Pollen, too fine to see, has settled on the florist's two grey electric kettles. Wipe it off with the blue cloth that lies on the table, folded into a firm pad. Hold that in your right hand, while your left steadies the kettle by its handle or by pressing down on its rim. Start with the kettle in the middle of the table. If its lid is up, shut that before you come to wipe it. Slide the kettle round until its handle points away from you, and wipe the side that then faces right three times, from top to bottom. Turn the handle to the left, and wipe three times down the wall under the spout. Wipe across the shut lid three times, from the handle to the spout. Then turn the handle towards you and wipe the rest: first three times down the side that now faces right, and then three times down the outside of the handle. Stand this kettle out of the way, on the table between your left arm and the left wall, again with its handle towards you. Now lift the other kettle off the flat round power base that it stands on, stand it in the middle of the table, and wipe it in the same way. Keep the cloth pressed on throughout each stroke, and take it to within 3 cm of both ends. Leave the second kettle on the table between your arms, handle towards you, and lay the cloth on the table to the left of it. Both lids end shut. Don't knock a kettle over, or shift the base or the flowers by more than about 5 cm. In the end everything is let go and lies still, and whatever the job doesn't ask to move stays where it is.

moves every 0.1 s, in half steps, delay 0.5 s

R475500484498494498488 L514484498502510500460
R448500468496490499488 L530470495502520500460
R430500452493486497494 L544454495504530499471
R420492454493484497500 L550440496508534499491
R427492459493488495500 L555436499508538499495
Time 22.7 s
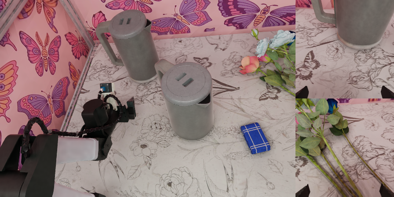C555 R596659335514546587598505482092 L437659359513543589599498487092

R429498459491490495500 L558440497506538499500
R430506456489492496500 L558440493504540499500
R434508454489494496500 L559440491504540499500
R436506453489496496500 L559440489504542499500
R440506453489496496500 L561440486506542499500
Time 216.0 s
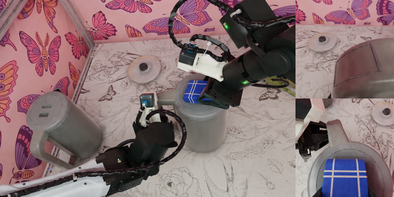C555 R509609322440577523537501593051 L476634330510534593599499489018

R523488476493500493490 L491512497497500509490
R507462481498498500490 L491512497497500507490
R472458492 L491512497497500509490
R443470501 L493512495497500509490
R421488502 L493512495497500509490
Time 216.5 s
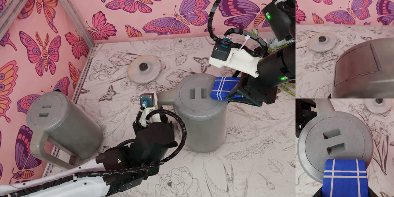C555 R524609322442578525539500592051 L476634330510534593599499489018

R441504499491504495490 L491512497497500507490
R448516504493508495490 L491512497497500509490
R447522508497512494490 L491512497497500509490
R431526511499510496490 L491512495497500507490
R444518515502508498490 L491512495497500507490
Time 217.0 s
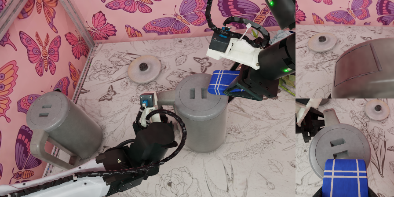C555 R520601321440576524537499593051 L476634330510534593599499489018

R465530520501510496490 L491512495497500509490
R483542519501512494490 L491512497497500509490
R507556509496512488490 L491512497497500509490
R530574497489512481490 L491512497497500509490
R561562490489512481490 L493512495497500509490
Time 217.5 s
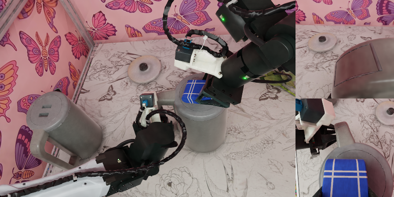C555 R506605319441579519535503594051 L476634330510534593599499489018

R591560484485512480490 L491512495497500507490
R610556479482510478490 L491512497497500507490
R628552476482512477490 L491512497497500507490
R631550469480510477490 L491512497497500507490
R612548464480506479490 L493512495497500507490
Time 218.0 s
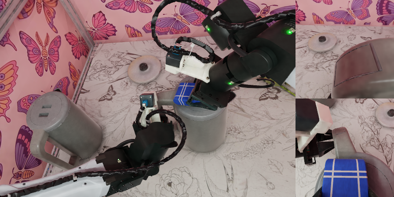C555 R502609321441578521536502593051 L476634330510534593599499489018

R593546463480504479490 L493512495497502509490
R577544461481504481490 L493512495497500507490
R553528465484502486490 L491512497497500507490
R538514470486502488490 L491512497497500507490
R522504474489502492490 L491512497497500507490
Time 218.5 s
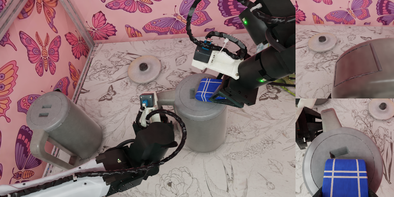C555 R517609322441577524539501592051 L476634330510534593599499489018

R517496477493500493490 L493512495497502507490
R510490486 L493512495497502507490
R505486495500500498490 L493512495497502507490
R504484497502500500490 L495512497497500507490
R502490498 L495512497497500507490
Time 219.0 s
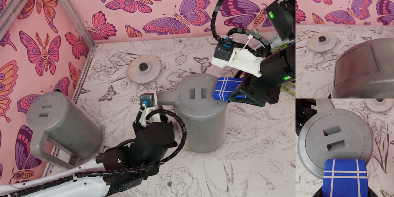C555 R525609320443579522539502592051 L476634330510534593599499489018

R500490498500500502490 L495512497497500507490
R500488500 L493512497497500507490
R500494498 L493512497497500507490
R499496496 L493512497497500507490
R501502496 L493512497497500507490
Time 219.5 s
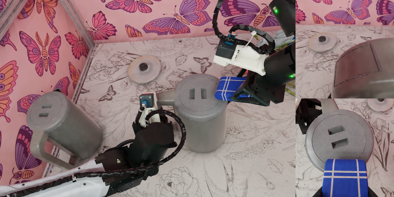C555 R526606319443579523539502592051 L476634329510534593599499489018

R501502496 L495512497497500507490
R501502496 L493512497497500507490
R501502496 L493512497497500507490
R501502496 L493512497497500507490
R501502496 L495512497497500507490
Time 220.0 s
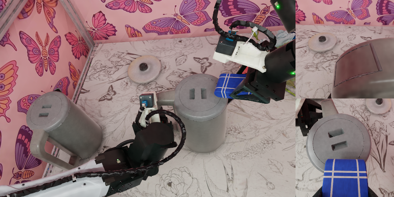C555 R526604320442578523539501592051 L476634329510534593599499489018

R501502496 L495512497497500507490
R501502496 L493512497497500507490
L493512497497500507490
L493512497497500507490
L493512497497500507490
L493512497497500507490
R530492495 L500488502503498493490
R557482491 L507466507509496478490
R553480490 L507464507509496478490
R539486488511512502490 L516440512514494463490
R524496484517524503490 L523416517522492448490
R524506486521536505490 L523418517520492448527
R527502504525548504490 L521420517520492450527
R528504522527554506490 L521420517520492450522
R527510530527556506490 L523414519522492446500
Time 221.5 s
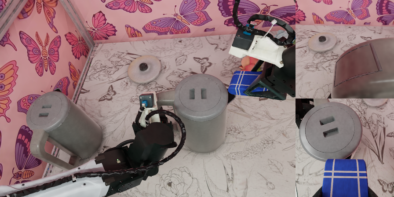C555 R534604321443579523543504590051 L476634329510535593599499489018

R525508532527554506490 L521404491524490446500
R523500533527548506490 L516394463523490444500
R521494533527546506490 L513386439525488441500
R517486532525536506490 L502390459525482439500
R519494527527540506490 L498394490517490451527
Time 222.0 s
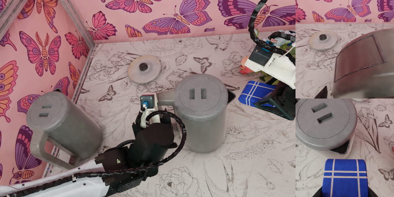C555 R539610314450576541563499578051 L475635329510537593599502489044

R520502525530548507490 L502392512508500460527
R522516521530554509490 L507382521505512467514
R522514527534560511490 L522374521503522469500
R521492533532548509490 L529376520502530475500
R518474536528536508490 L534378521501534480500
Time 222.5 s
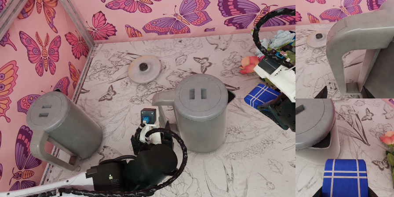C555 R542615315459572557578495562051 L476633318515536592598505482057

R514456536526526508490 L534376523501534482500
R508460527521518507490 L536374525503536481500
R507466521519512505490 L537374527505536481500
R505470517517510503490 L539374530507538483500
R504470515517508503490 L540380532508536485500
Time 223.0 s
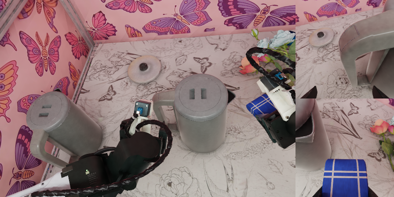C555 R544624314472568568589492544051 L471628319520547586594516469070

R504472515515508504490 L540384534510536486500
R504472515514508502490 L540388536510536488500
R504472515514508502490 L539392540510534488500
R504472515514508502490 L537396545513534490500
R504472515514508502490 L536400547513532490500
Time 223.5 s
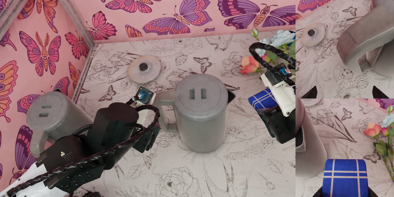C555 R545622316475565572592492539051 L469624320528565570580525445070

R504472515514508502490 L536404549513532490500
R504474514515508504490 L537406553513532490500
R502478510511506504490 L537412555513532492500
R501484506509504503490 L535418557513532494500
R501494504 L535424557513532494500
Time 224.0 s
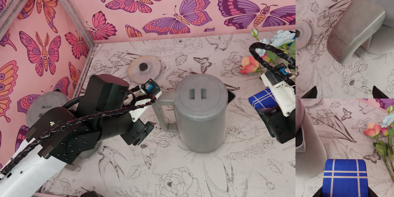C555 R545622316476565572592492538051 L469623320531582549558525423070

R500496502 L533430557511530494500
L533436557511530494500
L533442557509530494500
L533450556510530496500
L531456556508528497500
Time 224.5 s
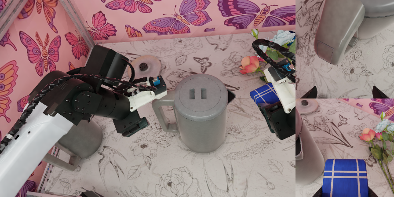C555 R546619317477560576593491535051 L469621321528593523530515406070

L532462552508528497500
L530468552506528499500
L528468548513516494500
R500504498 L519468533513502492500
L509468517513494492500
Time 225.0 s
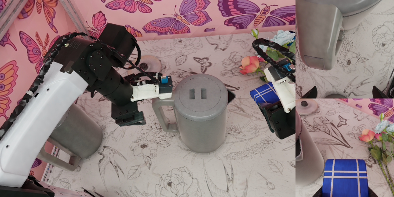C555 R546619318478560577593491535051 L470620321521598502505501400070

L508464515513488492500
L509464517513486490500
L511464519513486490500
L511464519513484490500
L511464519513484490500
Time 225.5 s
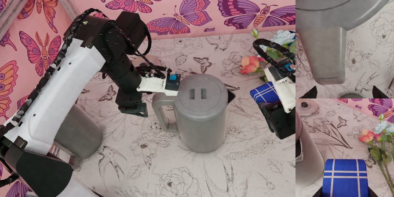C555 R546619318478559577593491534051 L473621326517598494484497401070

L511466519513484490500
L511466519513484490500
L511466519513484490500
L511466519513484490500
L511466519513484490500
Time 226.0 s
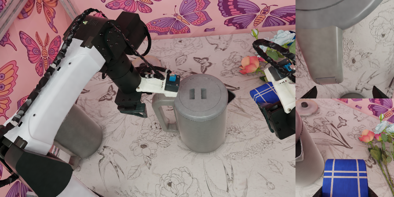C555 R546619318478559577593491534051 L473621326517598494483497402070

L509470517511484492500
L506478513509486493500
L503486508507488495500
L503490508505490495500
L503490508505492495500
L503490508505492495500
L503490508508494497500
L503490508508494497500
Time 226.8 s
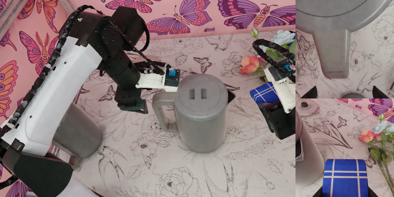C555 R546619317478559577593491534051 L474618327519598497486500401070

L503490508508494497500
L503490508508494497500
L503490508508494497500
L502490510508494497500
L502494510506496497500
L504498512506496497500
L506500511
L506500513
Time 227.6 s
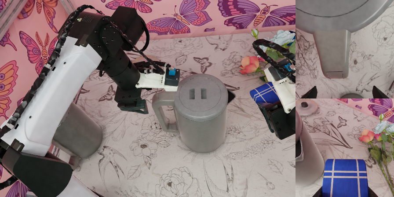C555 R546619317478559577593491534051 L474617327520598498487500401070

L506500513
L519512519504498499500
L533524527
L531522528
L541530530502498500500
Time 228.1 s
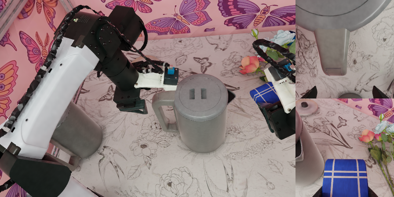C555 R546619317478559577593491534051 L474616326520598499490501401070

L546534533
L546532535
L546528537508498497500
L545524539511498494500
L545524541513498494500
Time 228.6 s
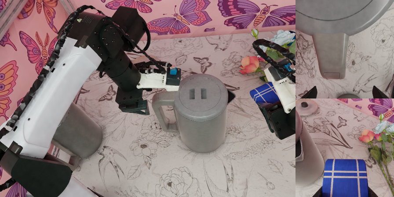C555 R546619317478559577593491534051 L475617326519598497491499400070

L545522541513498494500
L545524541513500494500
L541524544513500494500
L535520541513500494500
L528518536511500494500
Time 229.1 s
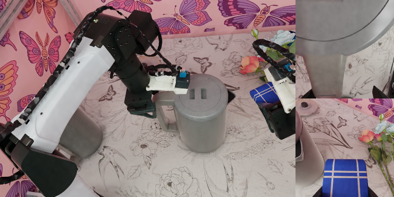C555 R546619317478559577593491534051 L478620324517598493491494401070

L528516536511500494500
L528516536513502494500
L528516538513502494500
L529516540513502494500
L529516540513502494500
